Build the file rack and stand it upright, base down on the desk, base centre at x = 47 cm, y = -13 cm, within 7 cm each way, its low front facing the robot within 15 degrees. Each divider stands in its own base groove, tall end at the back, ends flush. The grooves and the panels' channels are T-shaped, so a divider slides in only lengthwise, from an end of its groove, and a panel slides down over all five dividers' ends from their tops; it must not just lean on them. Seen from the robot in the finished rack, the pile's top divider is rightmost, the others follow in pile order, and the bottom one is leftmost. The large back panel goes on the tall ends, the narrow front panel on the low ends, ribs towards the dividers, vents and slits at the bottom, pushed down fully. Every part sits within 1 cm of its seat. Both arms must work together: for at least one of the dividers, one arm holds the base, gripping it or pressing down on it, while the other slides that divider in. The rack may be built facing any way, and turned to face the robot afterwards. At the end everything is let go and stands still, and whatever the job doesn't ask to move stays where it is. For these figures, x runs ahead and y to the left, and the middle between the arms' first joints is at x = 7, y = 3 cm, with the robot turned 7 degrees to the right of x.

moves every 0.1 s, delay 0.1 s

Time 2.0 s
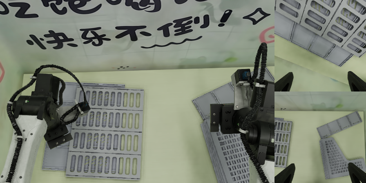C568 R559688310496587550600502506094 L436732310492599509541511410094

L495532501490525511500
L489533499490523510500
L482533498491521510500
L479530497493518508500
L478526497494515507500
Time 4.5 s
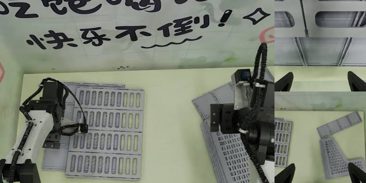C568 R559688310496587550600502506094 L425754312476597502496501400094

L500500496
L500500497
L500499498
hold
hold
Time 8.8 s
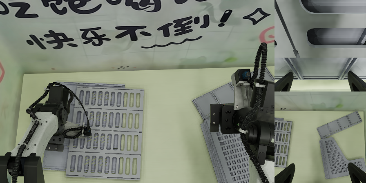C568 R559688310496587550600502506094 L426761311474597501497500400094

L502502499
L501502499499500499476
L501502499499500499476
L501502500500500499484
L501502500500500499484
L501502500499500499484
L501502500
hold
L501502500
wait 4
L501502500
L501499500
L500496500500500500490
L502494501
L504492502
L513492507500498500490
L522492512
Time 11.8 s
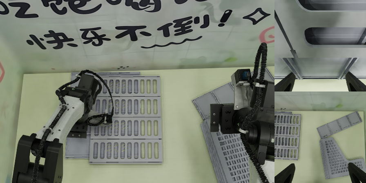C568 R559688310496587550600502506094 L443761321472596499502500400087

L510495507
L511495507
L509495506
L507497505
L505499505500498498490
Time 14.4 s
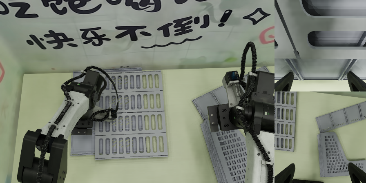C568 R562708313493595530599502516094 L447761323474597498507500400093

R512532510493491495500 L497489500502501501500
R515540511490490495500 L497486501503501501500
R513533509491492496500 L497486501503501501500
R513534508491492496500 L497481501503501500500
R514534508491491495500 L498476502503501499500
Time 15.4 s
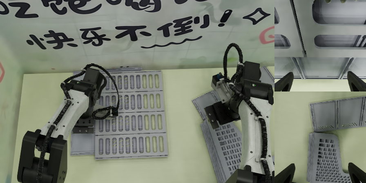C568 R567733320496600507594501534094 L450760324479598498507500400093

R510542501492494498500 L497470507503502487500
R509542500494495498500 L498473509502502482500
R508541499496496498500 L500475510502502478500
R507540500497498498500 L503477510502503476500
R506528499 L506479509502504475500
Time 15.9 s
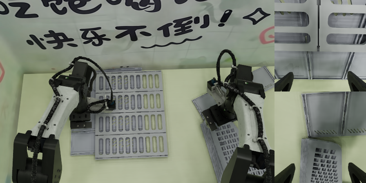C568 R569748321498600500592502539094 L451757328500600499508499400093

R506516500 L508481509502504475500
R505507500 L509484510502504474460
R504505498 L509487510501504474460
R504505496 L509491510501504474465
R503505494 L509493509501503474485
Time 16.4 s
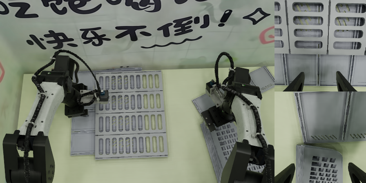C568 R570752322499600501592501540094 L455753333531595502508499400051

R503505494 L509492509501503473492
R502504495 L509490511503503473500
R501503496 L509489512503503473500
R500501497 L509489511504502472500
R499500498 L510492510504502472500
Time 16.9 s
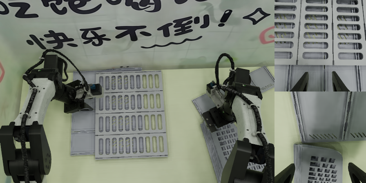C568 R571754322499600500592501540094 L459753337559581501506497400041

R499500498 L510495507504501473500
R499500498 L507494507505501480500
R499500498 L505494507506501484500
R499500498 L503496506506501487500
R499500498 L502499504505501488500
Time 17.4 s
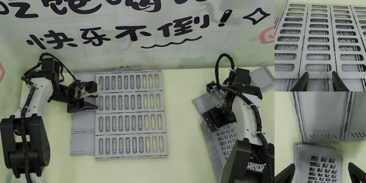C568 R571754322499600499592501540094 L464754338578563501505495400041

R499500498 L501502504504500488500
L500503503504500488500
L499502502504499490500
L497501501504499493500
L495499500503499496500
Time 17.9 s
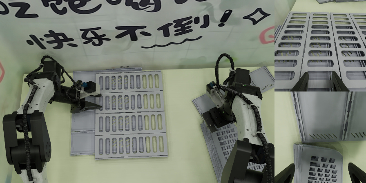C568 R571754322499600499592501540094 L466756339585553502504496400041

L494498500503500497500
L493499500502500498500
L493499499
L494500499
L496500498
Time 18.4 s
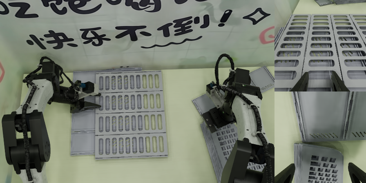C568 R571754321499600499592501540094 L465755340586551503504499400041

L499500497
L501501497
L501501497
L501501497
L501501497
L501501497
L501501498
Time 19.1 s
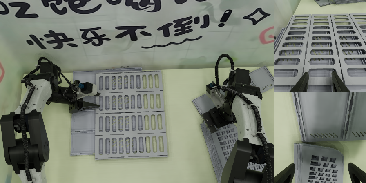C568 R571754321499600499592501540094 L465755340586550504504500400041

hold
hold
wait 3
R500504501 L502504499
R501509502 L504508498
R501512502 L503512497
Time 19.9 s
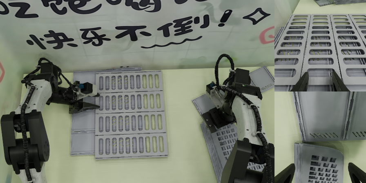C568 R570754321499600498592501540094 L465756339586550503504498400041

R502513505 L500512500
R503511508503500500500 L499511504503499500500
R503506511505500499500 L498512504504499501500
R503505511505500499500 L497514503503499502500
R503504510504500499500 L496517502503499503500
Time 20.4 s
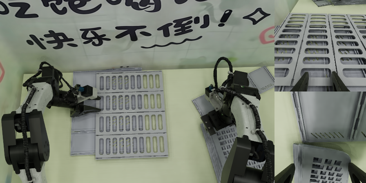C568 R570757319499600495592503540094 L466758337588547503505497400041

R503504509504500499500 L496518502502500505500
R503504509504500499500 L495518502501500506500
R503504509504500499500 L494518502501500507500
R503504507503500499500 L494518502501500507500
R502503505 L494518502501500507500
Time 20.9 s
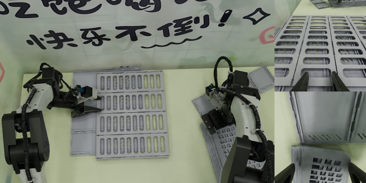C568 R571757321500600498592501540094 L466758337589545504505498400041

R501503502 L494518502501500507500
R500503500 L494518501501500506500
R500502499 L494518501501500506500
R500502499 L494518501500500507500
R500502499 L494517501500500507500
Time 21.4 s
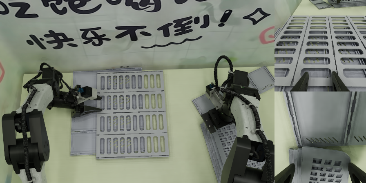C568 R571757322500600500592500540094 L466758338589545504505499400041

R500502499 L494518501500500507500
R500498500501500500500 L494518501500500507500
R500494501 L494518501500500507500
R501491502502500499500 L494518501500500507500
R501489504503500499500 L494517501500500507500
R501490506502500500500 L494518501500500507500
R502491507501501500500 L494518500500500507500
R502491509500501500500 L494517501500500507500
R502492511499501501500 L494518501500500507500
R501493507 L494518500500500507500
R500493502 L494518500500500507500
R499492498 L494518501500500507500
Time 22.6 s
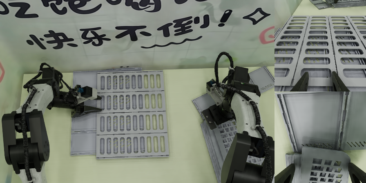C568 R572758325501600501592499540094 L466758338589545504505499400041

R498492498 L494518500500500507500
R498492498 L494518500500500507500
R498492498 L494518500500500507500
R499493498 L494517500500500507500
R499493498 L494518500499500507500
R499494500 L494518500499500507500
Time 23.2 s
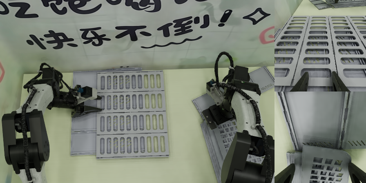C568 R572757324500600498592501540094 L467758338590544504505500400041

R499495503 L494518500499500507500
R500496504 L494517500500500507500
R500497504 L494517500499500507500
R500497503 L494517500499500507500
R500498502 L494518500499500507500
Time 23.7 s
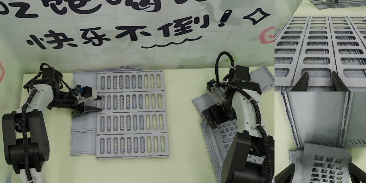C568 R572756324499600497592502540094 L467758338590544504505500400041

R500498502 L494517500500500507500
R500498502 L494517500499500507500
R500498502 L494518500499500507500
R500498502 L494518500499500507500
R500498502 L494518500499500507500
R500498502 L494518500499500507500
R500498502 L494518500499500507500
R500498502 L494517500499500507500
R500498502 L494518500499500507500
R500498501 L494518500499500507500
R500498501 L494518500499500507500
R501497504 L494518500500500507500
R502496507 L494518500499500507500
R503496508 L494518500499500507500
R503497507 L494518500499500507500
R502501503 L494517500499500507500
R502504500496500501500 L494517500499500507500
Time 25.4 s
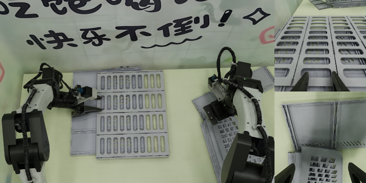C568 R573753328500600502592499540094 L467758338590544504505500400041

R501507496495500501500 L494518500499500507500
R500510493494500501500 L494518500499500507500
R499512491493500501500 L494518500499500507500
R500512491493500501500 L494517500499500507500
R500512491493500501500 L494517500499500507500
R500512492494500501500 L494518500499500507500
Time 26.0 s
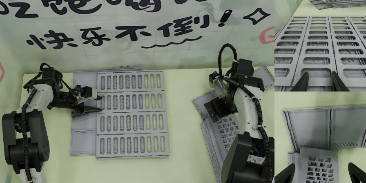C568 R573752330501600504592498539094 L467758338590544504505500400041

R500511493494500501500 L494518500499500507500
R500508494496500501500 L494517500500500507500
R501504496 L494518500499500507500
R501501498 L494518500499500507500
L494517500499500507500
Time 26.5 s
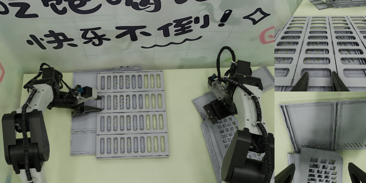C568 R573755328500600499592501539094 L467758338590544504505500400041

L494518500499500507500
L494517500499500508500
L494517500499500507500
R500503500 L494518500499500507500
R500506500 L494517500499500507500
R500507500 L493518500499500508500
R500510500 L494518500499500508500
R500513500 L494517500499500507500
R500513500 L494517500499500507500
R500512500 L494517500499500507500
R500510501 L494517500499500507500
R500508502 L494517500499500507500
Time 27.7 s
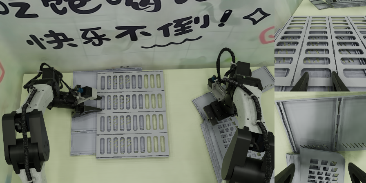C568 R573756327499600497592502539094 L467758338590544504505500400041

R501507503 L494517500499500507500
R501507503 L494518500499500507500
R500506502 L493518500499500508500
R500504502 L494518500499500508500
R500502501 L494517500499500507500
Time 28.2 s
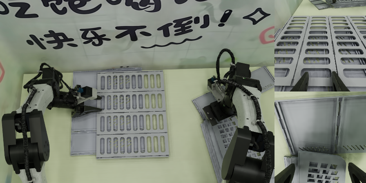C568 R573758328499600498592501539094 L467758338590544504505500400041

L494517500499500507500
L494517500499500507500
L494517500499500507500
L494517500499500507500
R500500499500500500476 L494517500499500507500
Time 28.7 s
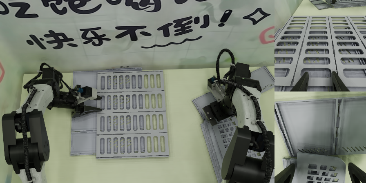C568 R573758328500600499592501539094 L467758338590544504505500400041

R500500499500500500476 L494517500499500507500
R500500500500500500486 L494518500499500508500
R500499500500500500487 L494518500499500508500
R500499500500500500487 L494517500499500507500
L494517500499500507500
L494517500499500507500
L494517500499500507500
L494517500499500507500
L494517500499500507500
L494517500499500507500
L494518500499500508500
L494518500499500508500
R500494501501500499490 L494517500499500507500
R501489502503500499490 L494517500499500507500
R501482504505500499490 L494517500499500507500
R501476505508500498490 L494517500499500507500
R502466506510500498490 L494517500499500507500
R502458507511500497490 L494517500499500507500
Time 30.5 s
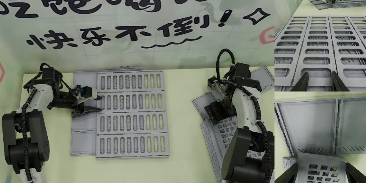C568 R573757328500600500592500539084 L467758338590544504505500400041

R501452507511500498490 L494517500499500508500
R500450505510500500490 L493518500499500508500
R498443506512500503490 L494517500499500507500
R496437506515500505490 L494517500499500507500
R492433508518500507490 L494517500499500507500
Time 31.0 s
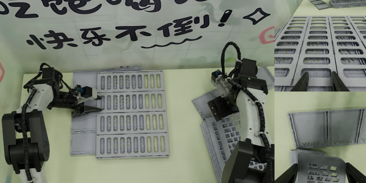C568 R573745331500599511592496538084 L467758338590544504505500400041

R488431510521500507490 L494517500499500507500
R483431515523500507490 L494517500499500507500
R480431518524501506490 L494517500499500507500
R476431523525502506490 L494517500499500507500
R473431527526503505490 L494518500499500508500
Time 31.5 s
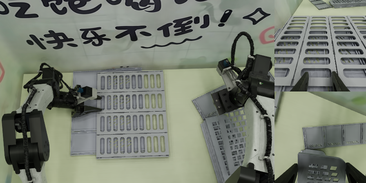C568 R570727334492595532593495536084 L467758338590544504505500400040

R469432532528503505490 L494518500499500508500
R466430537531504504490 L494518500499500507500
R466429541533505504490 L494517500499500507500
R476439534528504503490 L494517500499500507500
R478438535528505503490 L494517500499500507500
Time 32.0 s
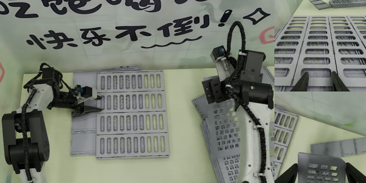C568 R559713342489585551594493532084 L467758338590544504505500400040

R477438537530506502490 L494517500499500507500
R471432541533506502490 L494517500499500507500
R478438533529505501490 L494517500499500508500
R480439532530506501490 L494518500499500508500
R481439533532507501490 L494518500499500507500
